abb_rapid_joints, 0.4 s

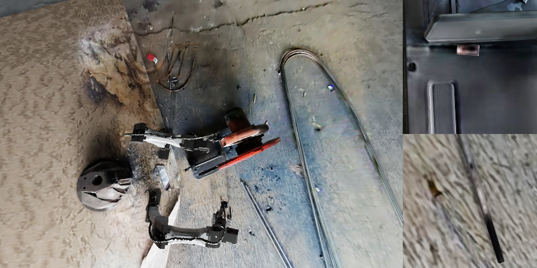R joints 2 115 104 -62 -18 -82, 450 -145 149, 27 31 -91, 96 -9 26, 31. L joints 0 71 54 -47 -14 -26, 293 251 140, 43 24 -87, 49 -87 0, 45. Camera 273 96 1194, -3 20 -98, 99 16 0
T_ROB_R: MoveAbsJ [2.0,114.8,104.4,-62.3,-17.5,-82.4], vmax, fine, tool0;
T_ROB_R: g_MoveTo 30.7;
T_ROB_L: MoveAbsJ [0.3,71.4,54.4,-46.6,-13.7,-25.6], vmax, fine, tool0;
T_ROB_L: g_MoveTo 44.9;

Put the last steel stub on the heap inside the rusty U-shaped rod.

T_ROB_R: g_MoveTo 31.5;
T_ROB_L: MoveAbsJ [5.7,83.5,55.8,-35.1,-11.2,-20.7], vmax, fine, tool0;
T_ROB_L: g_MoveTo 45.9;
